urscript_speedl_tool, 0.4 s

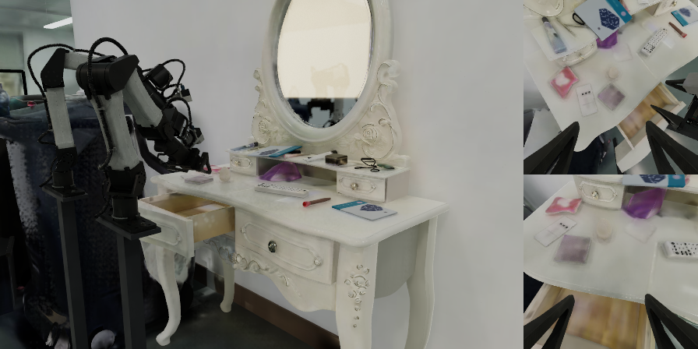R -215 271 1348, 42 63 66, 86 -5 -50, 93. L -299 142 1504, 64 77 5, 13 -4 -99, 87. Camera 346, 0 21 98, 100 0 0

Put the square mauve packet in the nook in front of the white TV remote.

speedl(in_tool([-0.017, -0.165, 0.092, 0.03, 0.06, -0.03]), a=5) # right
rq_move(0) # right
speedl(in_tool([-0.081, -0.148, -0.209, 0.43, -0.23, -0.57]), a=5) # left
rq_move(6) # left
